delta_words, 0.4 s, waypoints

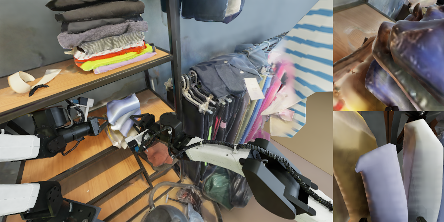R -181 392 385, -88 -6 47, 8 -100 1, 45. L -292 377 390, 53 38 76, 84 -35 -41, 2. Camera 477, -7 67 74, 99 11 0

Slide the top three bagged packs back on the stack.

R right 0 open 1 L left 2 away 1 ccw 1 close 1
